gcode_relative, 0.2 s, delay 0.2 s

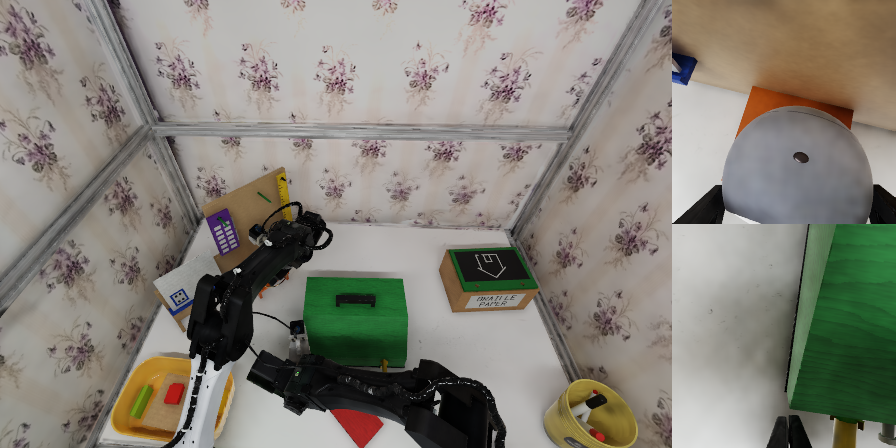R 238 114 47, 55 8 -83, 16 -99 2, 0. L 496 231 111, 35 56 -75, 87 -50 3, 85. Camera -55 17 851, 69 4 -72, 5 -100 -1

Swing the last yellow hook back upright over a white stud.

T1 G91 G1 X0.6 Y-0.2 Z0.0
T2 G91 G1 X-0.3 Y0.2 Z-0.3 A0.1 B0.0 C0.0 S80.1
